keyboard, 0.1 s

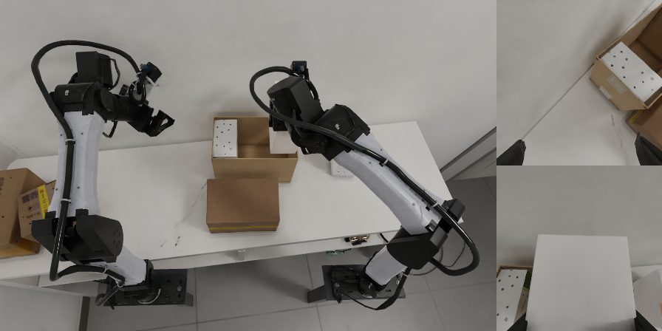R 111 568 461, -1 59 81, 100 -1 3, 66. L -225 611 473, 43 75 50, 77 -2 -64, 91. Camera 920, 1 89 46, 100 -2 0

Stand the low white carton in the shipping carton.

R> a3 f1 x6
